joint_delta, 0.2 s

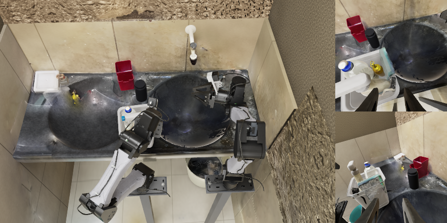R joints -5 82 42 27 -80 2, 325 -49 250, 26 96 -2, 93 -26 -25, 34. L joints -37 34 59 -66 -21 -13, 178 138 276, 78 -13 -61, -21 -98 -6, 38. Camera -437 95 1290, 54 -2 -84, -4 -100 0

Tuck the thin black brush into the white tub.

R500500500500500500501 L492519542463489482501
